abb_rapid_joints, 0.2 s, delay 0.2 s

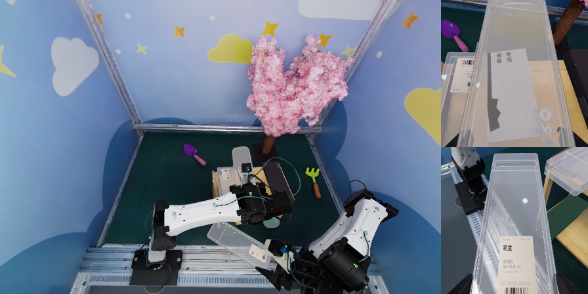R joints 133 49 53 -67 51 60, -21 -91 243, 37 74 -56, 88 -48 -6, 71. L joints -79 109 116 -84 -51 -81, 202 -44 289, 79 1 -61, 9 -99 11, 75. Camera -123 57 899, 64 -1 -77, 1 -100 2
T_ROB_R: MoveAbsJ [133.2,48.7,53.0,-66.7,51.3,59.9], vmax, fine, tool0;
T_ROB_R: g_MoveTo 71.4;
T_ROB_L: MoveAbsJ [-78.6,108.6,115.6,-83.7,-50.8,-80.5], vmax, fine, tool0;
T_ROB_L: g_MoveTo 75.4;

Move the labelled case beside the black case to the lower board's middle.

T_ROB_R: MoveAbsJ [135.2,50.0,44.2,-68.2,49.0,73.3], vmax, fine, tool0;
T_ROB_R: g_MoveTo 57.2;
T_ROB_L: MoveAbsJ [-80.4,119.4,123.6,-86.1,-52.5,-87.7], vmax, fine, tool0;
T_ROB_L: g_MoveTo 60.4;
